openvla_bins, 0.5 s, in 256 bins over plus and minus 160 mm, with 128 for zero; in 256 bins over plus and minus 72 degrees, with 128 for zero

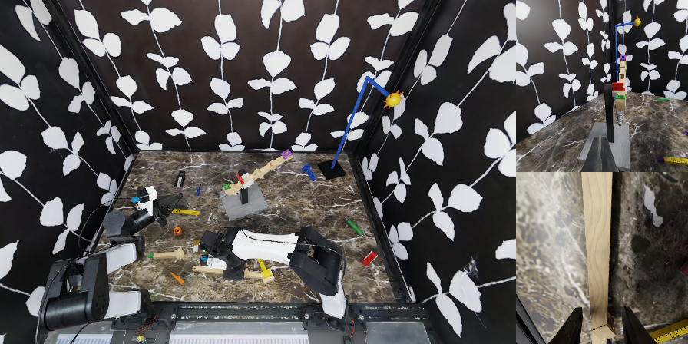R -76 348 824, -1 63 77, 11 -77 63, 38. L -263 82 771, 81 -52 27, 58 67 -46, 0. Camera 892, 1 -64 -77

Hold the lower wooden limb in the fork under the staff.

132 135 133 127 130 127 105 128 128 128 128 128 128 0
